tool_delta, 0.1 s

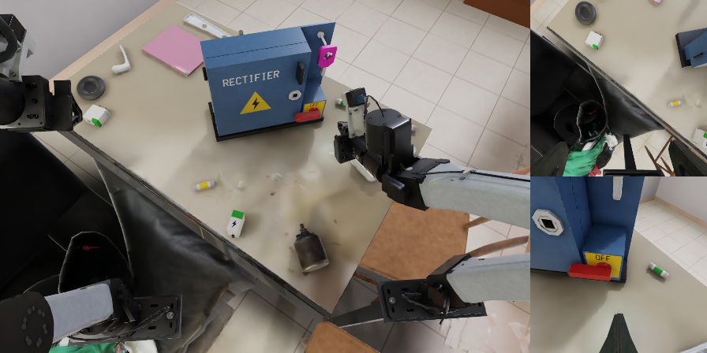R 184 578 435, -26 46 85, 94 -8 33, 0. L -325 389 305, -5 88 46, 100 1 8, 92. Camera 693, 2 88 47, 100 -2 0

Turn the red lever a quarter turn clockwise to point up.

R487477510501509504500
